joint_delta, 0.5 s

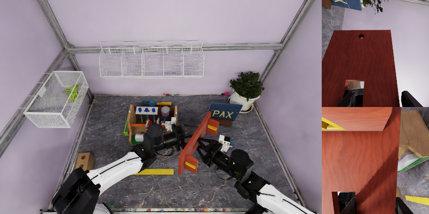R joints 33 54 23 22 -10 95, 273 -95 210, 73 66 -16, -19 -3 -98, 45. L joints -42 87 52 32 27 -99, 295 -67 275, 34 -94 -4, 19 3 98, 55. Camera -60 60 872, 64 1 -77, 0 -100 -2

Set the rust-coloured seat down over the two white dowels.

R500500500500501500486 L475505514495467497501
